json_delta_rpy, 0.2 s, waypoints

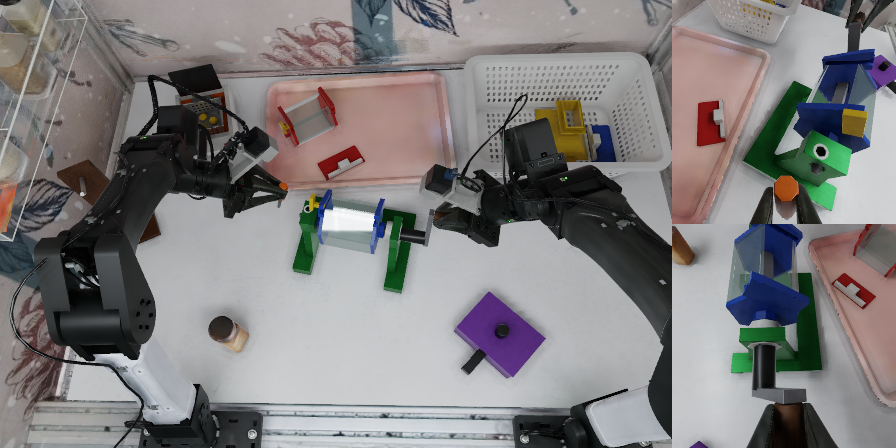R 322 -97 161, 16 68 -72, 98 -22 0, 19. L 381 177 154, 10 -82 -56, -95 -25 19, 14. Camera -11 7 905, 40 8 -91, 2 -100 -8

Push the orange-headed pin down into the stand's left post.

{"right": {"position": {"x": -0.9, "y": 3.7, "z": 1.3}, "rotation": {"roll": 1.1, "pitch": -0.2, "yaw": 0.5}, "grip": 0.10}, "left": {"position": {"x": -16.3, "y": -31.9, "z": 55.0}, "rotation": {"roll": -13.3, "pitch": -11.6, "yaw": -6.2}, "grip": 0.00}}
